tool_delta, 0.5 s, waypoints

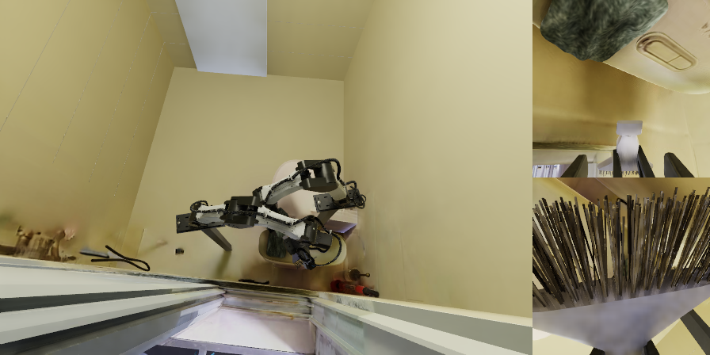R 112 1164 142, -13 98 -12, -85 -18 -50, 21. L 64 1155 204, 35 78 -52, 82 0 57, 50. Camera 1189, 0 93 36, 100 0 0

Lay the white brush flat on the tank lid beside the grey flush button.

R499504498496500499479 L500500500500500500499
